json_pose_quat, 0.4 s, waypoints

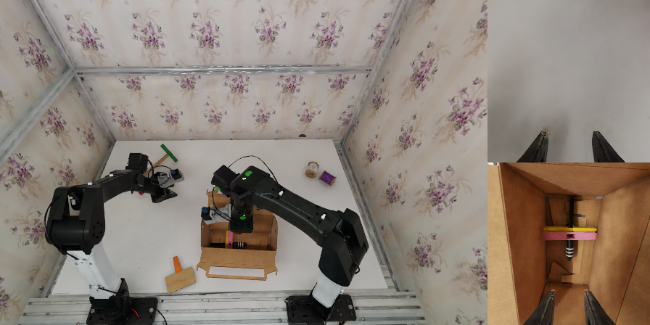R 199 -48 170, -1 13 -99, 100 1 -1, 30. L 411 214 61, 35 -51 -79, -91 -37 -17, 43. Camera -141 -57 885, 65 -1 -76, -1 -100 1
{"right": {"position": [0.199, -0.048, 0.170], "rotation": [0.049, -0.702, -0.709, -0.042], "gripper": 0.030}, "left": {"position": [0.411, 0.214, 0.061], "rotation": [0.108, 0.768, -0.551, 0.308], "gripper": 0.043}}

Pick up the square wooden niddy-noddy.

{"right": {"position": [0.198, -0.048, 0.180], "rotation": [0.052, -0.701, -0.709, -0.055], "gripper": 0.031}, "left": {"position": [0.472, 0.296, 0.076], "rotation": [-0.143, 0.794, -0.441, 0.392], "gripper": 0.044}}
